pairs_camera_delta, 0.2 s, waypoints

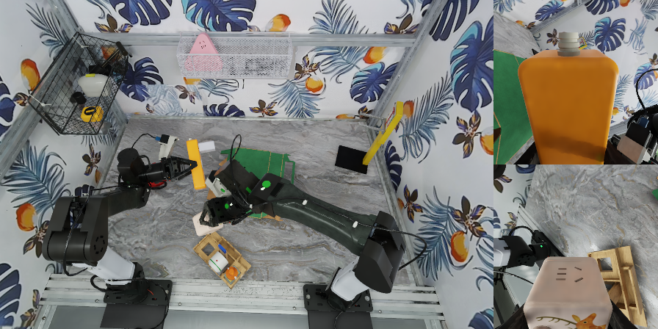R -101 154 733, -66 46 60, 67 -1 74, 58. L -166 4 822, 98 -18 12, 10 -15 -98, 49. Camera 903, -1 -56 -83

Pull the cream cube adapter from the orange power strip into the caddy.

R: position x=-7 y=+28 z=+7 rotation rx=+4.4 ry=+14.7 rz=-21.1 grip=-12 | L: position x=+0 y=-9 z=+2 rotation rx=+0.6 ry=-0.6 rz=-0.5 grip=-11
